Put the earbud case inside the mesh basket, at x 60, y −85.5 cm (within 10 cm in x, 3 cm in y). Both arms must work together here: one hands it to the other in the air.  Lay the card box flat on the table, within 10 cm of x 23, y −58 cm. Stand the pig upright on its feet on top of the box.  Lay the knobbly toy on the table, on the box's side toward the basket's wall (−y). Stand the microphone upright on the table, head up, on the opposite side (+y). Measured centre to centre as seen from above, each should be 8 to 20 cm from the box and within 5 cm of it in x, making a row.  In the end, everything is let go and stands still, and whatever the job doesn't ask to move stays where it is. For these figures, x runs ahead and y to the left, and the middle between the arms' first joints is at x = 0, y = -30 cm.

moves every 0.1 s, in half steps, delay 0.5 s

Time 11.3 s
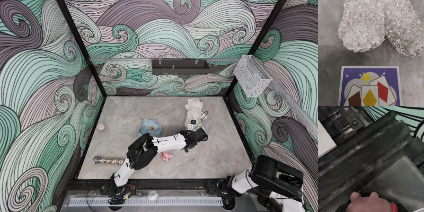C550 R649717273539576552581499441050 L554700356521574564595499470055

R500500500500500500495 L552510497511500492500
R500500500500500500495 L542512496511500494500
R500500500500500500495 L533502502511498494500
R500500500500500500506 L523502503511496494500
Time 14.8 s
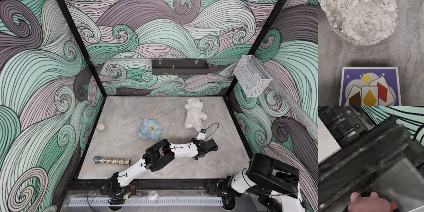C550 R649713273540576551581498441039 L571717352522570567595501468067

R447514553489536542500 L502500500
R450512549485540540500 L500490498
R455510544483544539500 L499480496
R459512540482544535500 L497478494
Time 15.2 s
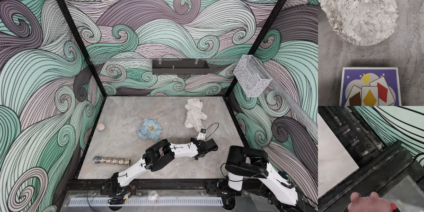C550 R647703281540578548580495440039 L571717352522570567595501468074

R461510537480548533500 L493460493
R463508537478550531500 L491438491
R472502534479548527500 L491426491
R482496531479550521500 L469412494501496494500
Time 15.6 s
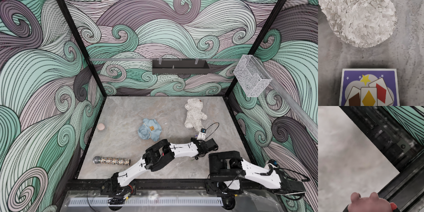C550 R637702296528586542575508434039 L571716352522570567595501468074

R491486536480550517500 L449406499503492490500
R490482544481546513500 L426412502501490492500
R502482532489538506500 L434440505501490496500
R500484530488538504500 L429460509502488498500
